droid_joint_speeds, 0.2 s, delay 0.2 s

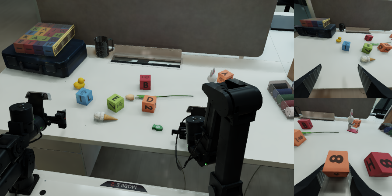R joints 27 97 10 65 26 8, 328 -211 34, 93 1 -37, 2 -100 2, 47. L joints -2 4 1 -12 1 -1, 238 300 106, 96 -1 -28, 0 -100 3, 88. Camera -461 -166 762, 78 14 -61, 17 -98 0

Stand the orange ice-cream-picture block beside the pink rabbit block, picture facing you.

[0.01, 0.05, 0.00, 0.05, 0.02, -0.01, 0.68, 0.00, 0.00, 0.00, 0.00, 0.00, 0.00, 0.00]
